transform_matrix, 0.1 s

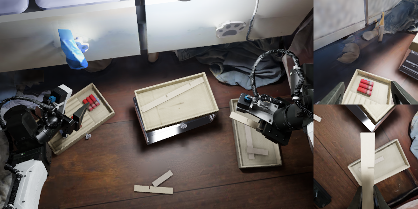R 303 -275 205, 13 21 -97, 83 -56 -1, 17. L 468 215 154, 72 -59 -37, -65 -76 -5, 70. Camera 143 26 967, 32 -5 -95, -14 -99 0
right matrix: 0.548 0.827 0.129 0.303 0.799 -0.562 0.214 -0.275 0.249 -0.014 -0.968 0.205; gripper: 0.017
left matrix: 0.252 -0.645 0.721 0.468 -0.276 -0.762 -0.586 0.215 0.928 -0.051 -0.370 0.154; gripper: 0.070

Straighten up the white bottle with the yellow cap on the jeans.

right matrix: 0.548 0.826 0.129 0.303 0.798 -0.563 0.215 -0.275 0.250 -0.014 -0.968 0.205; gripper: 0.011
left matrix: 0.340 -0.647 0.683 0.430 -0.272 -0.762 -0.587 0.231 0.900 0.013 -0.435 0.148
